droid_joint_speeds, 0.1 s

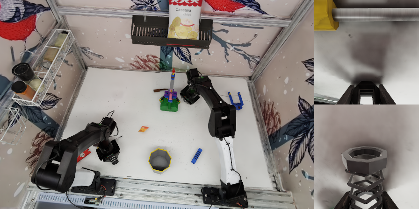R joints 18 147 132 -60 -7 59, 521 -126 22, 18 20 -96, -63 -73 -27, 39. L joints -10 80 33 -53 12 -47, 136 245 16, -21 -16 -96, 61 -80 0, 31. Camera -92 14 935, 53 3 -85, 8 -100 1

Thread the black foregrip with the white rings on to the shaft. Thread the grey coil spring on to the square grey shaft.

[0.00, 0.00, 0.09, -0.09, 0.00, 0.00, 1.00, 0.00, -0.09, 0.08, -0.15, 0.00, 0.00, 1.00]
